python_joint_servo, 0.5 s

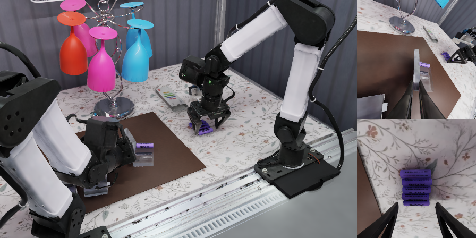R joints 29 87 44 -39 6 33, 237 -191 24, 17 -1 -99, -8 -100 0, 70. L joints -52 74 5 42 -12 -32, 214 88 61, 70 -56 -44, -40 -82 40, 9. Camera -498 322 621, 74 -42 -54, -49 -87 0
right.servo_j([0.506, 1.526, 0.774, -0.676, 0.103, 0.582])
right.gripper.move(0.070)
left.servo_j([-0.909, 1.289, 0.085, 0.728, -0.202, -0.565])
left.gripper.move(0.009)

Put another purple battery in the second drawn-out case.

right.servo_j([0.506, 1.535, 0.774, -0.675, 0.099, 0.582])
right.gripper.move(0.064)
left.gripper.move(0.005)
